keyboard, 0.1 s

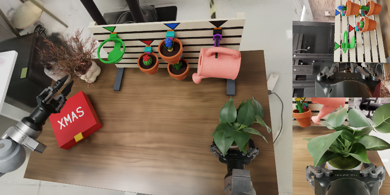R 98 798 178, 9 53 84, 99 1 -11, 100. L -425 572 345, 54 8 84, -2 100 -9, 34. Camera 857, -23 89 39, 97 26 0

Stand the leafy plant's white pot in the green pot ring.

R> d1 f1 w2 L> x1
